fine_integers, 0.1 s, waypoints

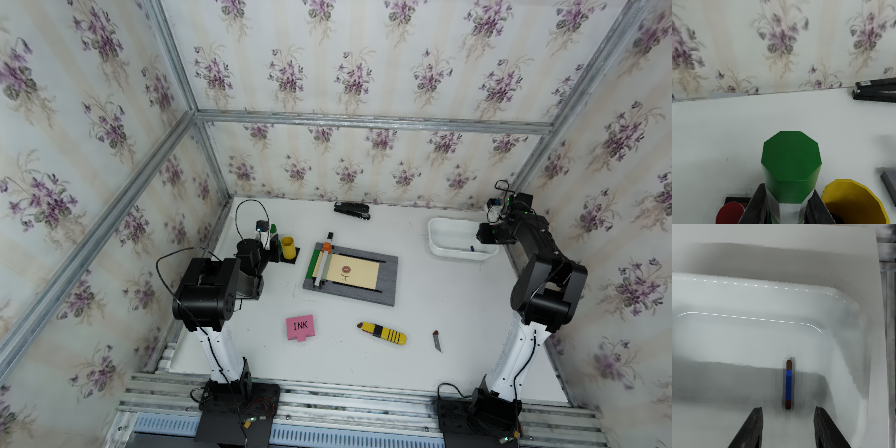R 528 -421 106, 50 2 -86, 5 -100 0, 33. L 465 307 108, 96 -12 -25, -12 -99 1, 24. Camera -127 58 889, 65 4 -76, 7 -100 1
52759,-42081,10575,-30252,-708,-8161,3250,46539,30657,10839,24148,-1412,18760,2364

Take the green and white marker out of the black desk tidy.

52749,-42075,10612,-30268,-654,-8130,3344,46539,30657,11840,24204,-1403,18698,1660
